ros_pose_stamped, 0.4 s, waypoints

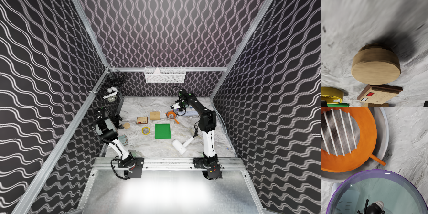R 480 -108 117, 27 27 -92, 88 33 35, 64. L 312 434 85, 17 -38 -91, 91 42 0, 92. Camera -126 58 887, 63 1 -78, 1 -100 -1
right_pose: {position: {x: 0.4800, y: -0.1077, z: 0.1170}, orientation: {x: 0.547, y: 0.814, z: 0.192, w: 0.038}}
right_gripper: {position: 0.0636}
left_pose: {position: {x: 0.3124, y: 0.4343, z: 0.0850}, orientation: {x: 0.527, y: 0.822, z: -0.116, w: 0.179}}
left_gripper: {position: 0.0920}

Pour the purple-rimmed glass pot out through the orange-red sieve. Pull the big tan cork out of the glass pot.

right_pose: {position: {x: 0.4673, y: -0.1007, z: 0.0982}, orientation: {x: 0.536, y: 0.828, z: 0.141, w: 0.082}}
right_gripper: {position: 0.0529}
left_gripper: {position: 0.0929}
